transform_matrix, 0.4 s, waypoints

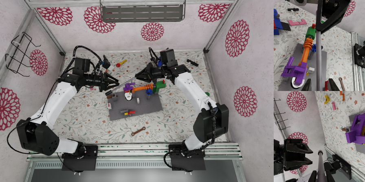R 356 -35 267, 10 90 -43, -22 -40 -89, 10. L 320 78 264, 11 -90 -43, -89 -28 35, 24. Camera -42 -35 905, 44 1 -90, -1 -100 -2
right matrix: 0.970 -0.222 0.103 0.356 -0.186 -0.398 0.898 -0.035 -0.159 -0.890 -0.427 0.267; gripper: 0.010
left matrix: 0.433 -0.894 0.113 0.320 -0.341 -0.279 -0.898 0.078 0.834 0.350 -0.426 0.264; gripper: 0.024

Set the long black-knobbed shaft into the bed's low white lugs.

right matrix: 0.969 -0.223 0.103 0.356 -0.187 -0.399 0.898 -0.035 -0.159 -0.890 -0.428 0.267; gripper: 0.000
left matrix: 0.432 -0.891 0.137 0.327 -0.322 -0.294 -0.900 0.058 0.842 0.345 -0.415 0.256; gripper: 0.025
